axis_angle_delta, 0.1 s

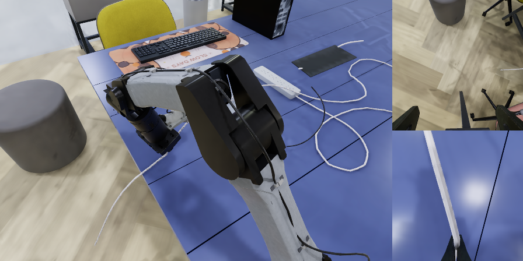R 392 -217 50, 17 -29 -94, -84 -54 1, 4. L 272 442 323, 47 0 -88, -2 -100 0, 92. Camera -26 -204 565, 66 -14 -74, -21 -98 0

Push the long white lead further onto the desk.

right position: 0.8 -4.7 1.6; rotation: -0.44 -0.79 0.43 3.5; gripper: 0.0
left position: 0.0 0.0 0.0; rotation: 0.12 -0.98 -0.18 0.1
